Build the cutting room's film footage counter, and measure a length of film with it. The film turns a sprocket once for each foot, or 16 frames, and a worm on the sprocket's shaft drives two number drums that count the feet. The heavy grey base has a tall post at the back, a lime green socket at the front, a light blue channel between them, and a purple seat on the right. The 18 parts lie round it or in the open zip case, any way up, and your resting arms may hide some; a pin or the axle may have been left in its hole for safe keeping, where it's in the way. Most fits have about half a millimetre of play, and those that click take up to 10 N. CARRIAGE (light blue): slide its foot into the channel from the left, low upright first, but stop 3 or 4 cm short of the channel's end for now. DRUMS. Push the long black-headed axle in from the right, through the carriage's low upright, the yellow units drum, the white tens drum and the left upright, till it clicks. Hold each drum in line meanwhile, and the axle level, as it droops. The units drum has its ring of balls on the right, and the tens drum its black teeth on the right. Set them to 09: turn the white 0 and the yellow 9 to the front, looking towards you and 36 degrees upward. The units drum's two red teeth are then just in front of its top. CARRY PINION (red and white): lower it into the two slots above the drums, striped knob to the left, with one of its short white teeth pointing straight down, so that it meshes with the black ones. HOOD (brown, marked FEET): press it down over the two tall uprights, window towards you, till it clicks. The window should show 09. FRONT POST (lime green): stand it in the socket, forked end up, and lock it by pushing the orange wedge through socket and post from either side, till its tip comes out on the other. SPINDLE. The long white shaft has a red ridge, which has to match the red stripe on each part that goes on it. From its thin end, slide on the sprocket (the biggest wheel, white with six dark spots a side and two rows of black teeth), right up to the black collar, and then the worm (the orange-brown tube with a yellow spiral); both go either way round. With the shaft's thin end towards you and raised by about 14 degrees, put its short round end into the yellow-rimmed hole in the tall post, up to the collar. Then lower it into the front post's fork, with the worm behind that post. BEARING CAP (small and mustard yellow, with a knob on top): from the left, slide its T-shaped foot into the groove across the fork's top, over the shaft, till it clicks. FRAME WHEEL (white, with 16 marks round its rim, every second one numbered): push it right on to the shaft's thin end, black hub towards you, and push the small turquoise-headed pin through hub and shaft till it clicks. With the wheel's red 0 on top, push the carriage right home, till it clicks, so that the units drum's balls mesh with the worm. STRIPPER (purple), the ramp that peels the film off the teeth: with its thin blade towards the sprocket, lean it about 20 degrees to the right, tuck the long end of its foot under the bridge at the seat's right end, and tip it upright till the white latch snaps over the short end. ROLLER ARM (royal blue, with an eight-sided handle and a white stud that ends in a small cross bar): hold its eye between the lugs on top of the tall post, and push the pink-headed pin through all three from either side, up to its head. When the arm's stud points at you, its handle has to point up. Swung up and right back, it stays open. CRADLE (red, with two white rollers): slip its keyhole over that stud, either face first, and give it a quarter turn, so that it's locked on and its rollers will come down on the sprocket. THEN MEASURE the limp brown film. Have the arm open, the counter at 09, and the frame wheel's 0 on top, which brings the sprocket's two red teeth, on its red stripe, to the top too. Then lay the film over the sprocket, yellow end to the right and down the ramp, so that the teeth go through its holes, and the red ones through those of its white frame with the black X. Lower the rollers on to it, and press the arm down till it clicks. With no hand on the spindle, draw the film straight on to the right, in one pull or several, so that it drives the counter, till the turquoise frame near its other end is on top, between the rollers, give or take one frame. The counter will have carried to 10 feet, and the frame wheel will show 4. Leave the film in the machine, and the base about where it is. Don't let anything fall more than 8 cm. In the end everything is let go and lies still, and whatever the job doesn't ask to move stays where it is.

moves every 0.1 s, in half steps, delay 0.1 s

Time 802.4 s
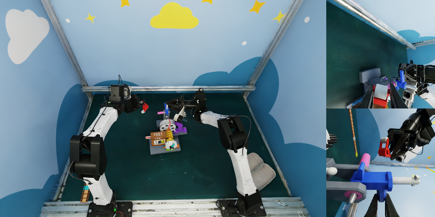C552 R510682406400497504503400492012 L482675402559556559567426503024

R499496502510504500490 L572420492501506471490
R499496502510504500490 L573424493501508471490
R499496502510504500490 L574426496500508468490
R499496502510504500490 L583422497499510463490
R499496502510504500490 L592426494497514459490
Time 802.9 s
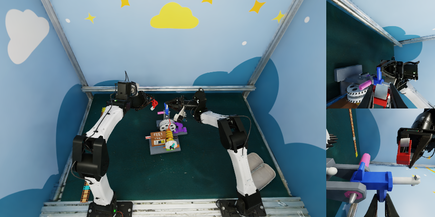C552 R510682406400497504503400492012 L497666400570547554554416502024

R499496502510504500490 L595428494497514456490
R499496502510504500490 L575434494498512462490
R499496502510504500490 L563438493499512460490
R499496502510504500490 L555444492499514460490
R499496502510504500490 L536462494496514461490
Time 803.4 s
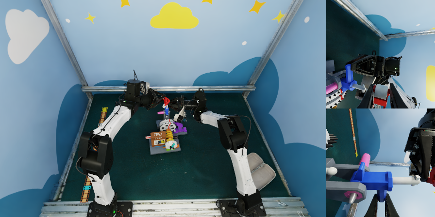C552 R510682406400497504503400492012 L511660400583532546535406502024

R499496502510504500490 L520486492494516464490
R499496502510504500490 L499504494492512473490
R499496502510504500490 L487504498495508479490
R499496502510504500490 L476498503499502484490
R499496502510504500490 L478486504504500488490
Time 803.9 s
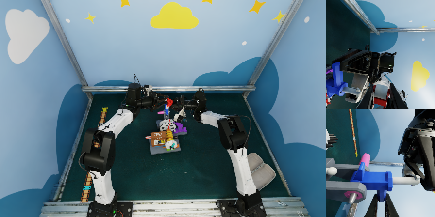C552 R510682406400497504503400492012 L512664399590522539520402507024

R499496502510504500490 L487490501503500492490
R499496502510504500490 L493496500
R499496502510504500490 L494502501501500496490
R499496502510504500490 L492508501
R499496502510504500490 L492508501497500498490
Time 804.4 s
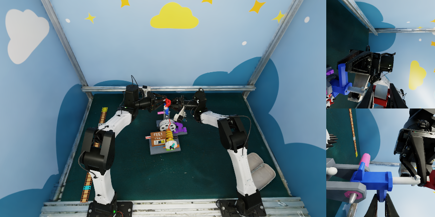C552 R510682406400497504503400492012 L511666399590519539518402506024

R499496502510504500490 L490506503
R499496502510504500490 L490500503
R499496502510504500490 L492496501
R499496502510504500490 L492492501
R499496502510504500490 L493492500
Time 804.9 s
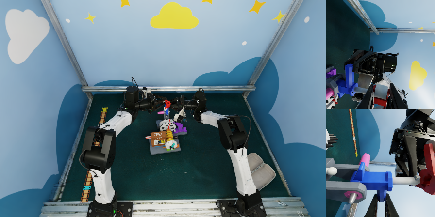C552 R510682406400497504503400492012 L511668399590520538518402508024

R499496502510504500490 L493490500
R499496502510504500490 L493490500
R499496502510504500490 L493490500
R499496502510504500490 L496490499
R499496502510504500490 L498492499
R499496502510504500490 L500492497
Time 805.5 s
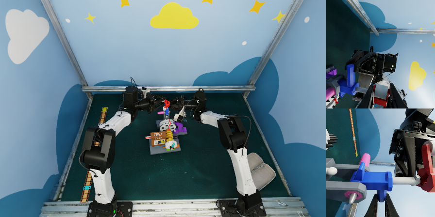C552 R510682406400497504503400492012 L510668400590519539517402508024

R499496502510504500490 L500492497
R499496502510504500490 L500494497
R499496502510504500490 L501492498
R499496502510504500490 L500492500
R499496502510504500490 L500492500
R499496502510504500490 L500492500
R499496502510504500490 L500492500
R499496502510504500490 L500492500
R499496502510504500490 L502496501
R499496502510504500490 L503498502
R499496502510504500490 L503498502503498500490
R499496502510504500490 L504500501
R499496502510504500490 L502502501501496498490
R499496502510504500490 L503506500
R499496502510504500490 L503506500500494500490
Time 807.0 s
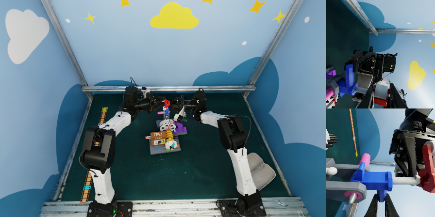C552 R510682406400497504503400492012 L510668399590518539517402508024

R499496502510504500490 L503502500503494500490
R499496502510504500490 L502504501503494500490
R499496502510504500490 L500506503
R499496502510504500490 L500510503
R499496502510504500490 L502516504499496502490
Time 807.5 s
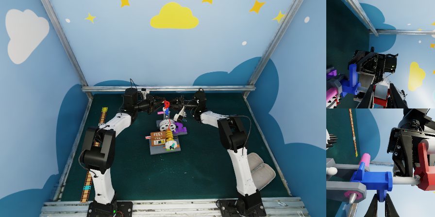C552 R510682406400497504503400492012 L510669399590517540516402507024

R499496502510504500490 L502516504
R499496502510504500490 L502516504
R499496502510504500490 L502516504
R499496502510504500490 L503516502
R499496502510504500490 L500516503
R499496502510504500490 L500514503
R499496502510504500490 L500514503
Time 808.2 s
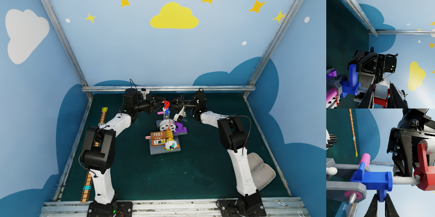C552 R510682406400497504503400492012 L510669400590517541516401506024

R499496502510504500490 L502514501
R499496502510504500490 L501514498
R499496502510504500490 L501512498
R499496502510504500490 L500508500
R499496502510504500490 L501508498
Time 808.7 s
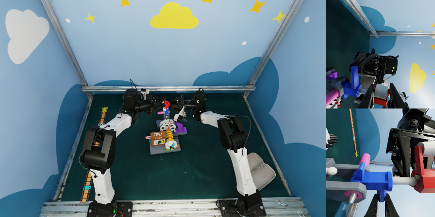C552 R510682406400497503503400491012 L510670400589518543516402507024

R499496502510504500490 L500508500
R499496502510506500490 L498508499
R499496502510506500490 L500508500
R500496503510506500490 L501508498
R499496502510504500490 L501508498
R499496502510506500490 L501506498
R499496502508506499490 L501506498
R500496503508506499490 L501506498
R500496503507506500490 L501506498
R500496503507506500490 L501506498
R500496503507506500490
R500496503507506500490 L501494498
R500498503507506500490 L501490498
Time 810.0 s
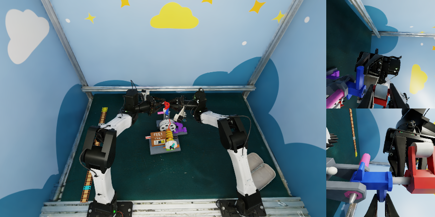C552 R510682406400497503503400491012 L510672400589520542517402510024

R499498502507506500490 L501490498
R500496503507506500490 L501494498
R500498503507506500490 L500498500505502496490
R500498503507506500490 L499502502
R499498502507506500490 L499508502
R500498503507506500490 L499510502
R500498503506506499490 L499510502
R500498503506506499490 L499512502502500497490
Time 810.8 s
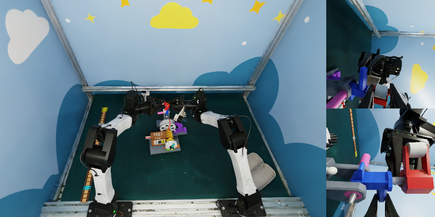C552 R510682406400497503503401490012 L510674400589519542517402509024

R500498503506506499490 L499514502
R500498503506506499490 L499512502
R500498503506506499490 L499516502497500498490
R500498503506506499490 L499518502
R500498503506506499490 L499518502496498499490
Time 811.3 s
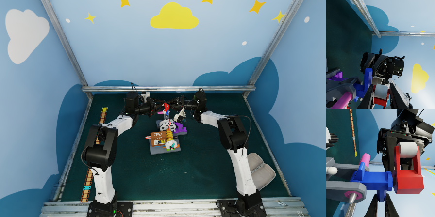C552 R510682406400497503503401489012 L510676400589519542516402509024

R500498503506506499490 L499512502
R500498503506506499490 L497510500
R500498503506506499490 L497510500
R500498503504506501490 L497510500
R500498503506506499490 L499510502
R500498503506506499490 L499510502
R500498503504506501490 L499510502
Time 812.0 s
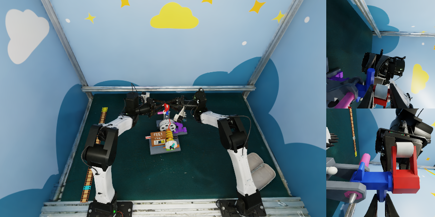C552 R510682406400497503503401489012 L510676400589518542516402509024

R500498503503506500490 L499510502
R500498503504506501490 L499510502
R500498503503506500490 L499508502
R500498503503506500490 L499508502
R500498503503506500490 L499508502
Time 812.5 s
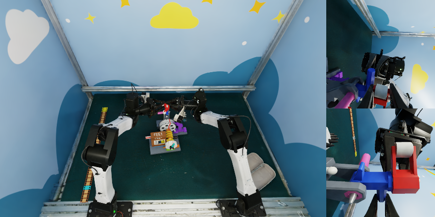C552 R510682406400497503503401489012 L510677400589518542516402509024

R500498503503506500490 L499508502
R500498503503506500490 L497504505500490500490
R500498503503506500490 L496502509501480498490
R500498503503506500490 L493502507501474498490
R500498503503506500490 L487502508500468500490
R500498503503506500490 L487502508498466499490
R500498503503506500490 L485502507498466499490
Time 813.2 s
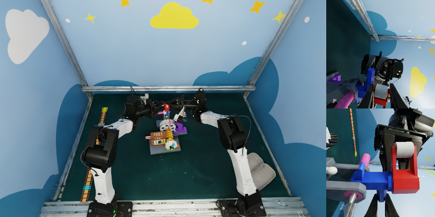C552 R510682406400497503503401489012 L509677400585515551512401509024

R500498503503506500490 L485502507498466499490
R500498503503506500490 L485502507497464500490
R500498503503506500490 L485502507497464500490
R500498503503506500490 L484504506496464499490
R500498503503506500490 L484504506496464499490
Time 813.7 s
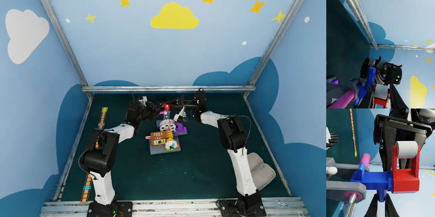C552 R510682406400497503503401489012 L508677399576513564509401510024

R500498503503506500490 L484504506496462499490
R500498503503506500490 L482504505496462499490
R500498503503506500490 L482504505496462499490
R500498503503506500490 L482506505496462499490
R500498503503506500490 L483506503496462499490
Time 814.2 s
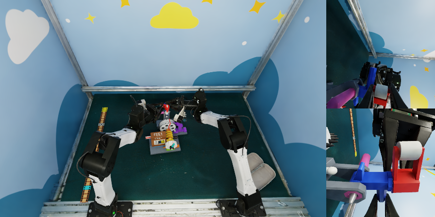C552 R510682406400497503503401489012 L508677399565512575505401511024

R500498503503506500490 L483506503496462499490
R500498503503506500490 L482506502496462499490
R500498503503506500490 L482506502496464499490
R500498503503506500490 L482506502496464499490
R500498503503506500490 L483508500496464499490
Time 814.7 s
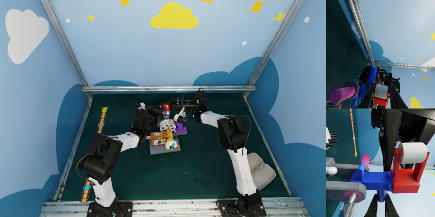C552 R510682406400497503503401489012 L507677398551511585502401511024

R500498503503506500490 L481508499496462499490
R500498503504506498490 L481508499494462498490
R500498503504506498490 L481508499494464498490
R500498503503506500490 L481508499494464498490
R500498503506506499490 L482508497496464499490
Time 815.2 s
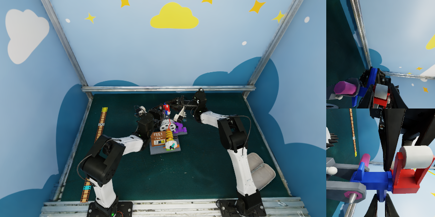C552 R510682406400497503503401489012 L506677397536510593498401511024

R500498503506506499490 L482506497496464499490
R500498503504506498490 L482506497496464499490
R500498503503506500490 L482504497497464498490
R499498504503506500490 L482504497497464498490
R499498504503506500490 L482504497497464498490
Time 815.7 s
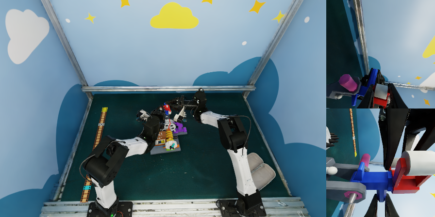C552 R510682406400497503503401488012 L506677395521509597494401511024

R499500504503506500490 L483504496496464499490
R499498504503506500490 L483504496496464499490
R499498504503506500490 L483504496496464499490
R499500504503506500490 L485506494496464499490
R499498504503506500490 L485506494496464499490
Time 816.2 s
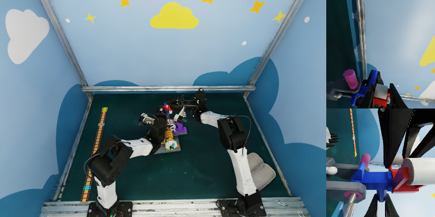C552 R510682406400496503503401488012 L506677394505509599490401509024

R499498504503506500490 L485506494494464501490
R499500504503506500490 L486506492494464501490
R499498504503506500490 L486506492494464501490
R499500504503506500490 L489508492496464502490
R499500504503506500490 L489508492496466502490
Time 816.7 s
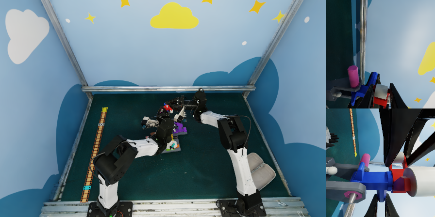C552 R510682406400496503503401488012 L506677393487509599486401507024

R499498504503506500490 L489506492496466502490
R499498504503506500490 L491506491494470501490
R499498504503506500490 L495506494494472501490
R499500504503506500490 L498504496496476502490
R499500504503506500490 L502502497496482502490
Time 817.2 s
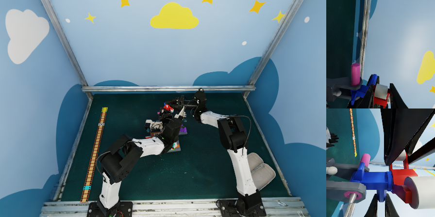C552 R510682406400497503503401489012 L506677392472509596484401505024

R499500504503506500490 L501502498496488502490
R499498504503506500490 L498502499498492503490
R499498504503506500490 L500502500498496503490
R499500504503506500490
R499500504503506500490 L500502500498496503490
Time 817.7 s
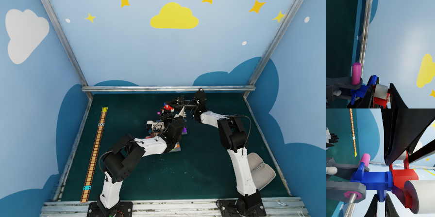C552 R510682406400497503503401489012 L507677392469509595483402504024

R499498504503506500490 L500502500498496503490
R499498504503506500490
R499498504503506500490
R499498504503506500490
R499498504503506500490
